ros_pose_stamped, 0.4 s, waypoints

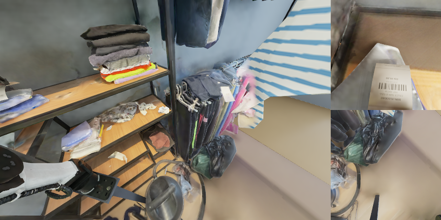R 271 -445 599, 47 0 -88, 1 -100 1, 94. L 144 616 692, 50 63 -59, 79 -62 0, 36. Camera -4 25 768, 71 23 -67, 21 -97 -11
right_pose: {position: {x: 0.2715, y: -0.4447, z: 0.5987}, orientation: {x: 0.970, y: 0.004, z: 0.245, w: 0.002}}
right_gripper: {position: 0.0939}
left_pose: {position: {x: 0.1441, y: 0.6163, z: 0.6915}, orientation: {x: -0.801, y: -0.392, z: -0.407, w: 0.197}}
left_gripper: {position: 0.0359}

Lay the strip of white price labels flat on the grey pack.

right_pose: {position: {x: 0.2715, y: -0.4447, z: 0.5989}, orientation: {x: 0.970, y: 0.003, z: 0.245, w: 0.002}}
right_gripper: {position: 0.0940}
left_pose: {position: {x: 0.1356, y: 0.6364, z: 0.6822}, orientation: {x: -0.800, y: -0.410, z: -0.389, w: 0.199}}
left_gripper: {position: 0.0348}
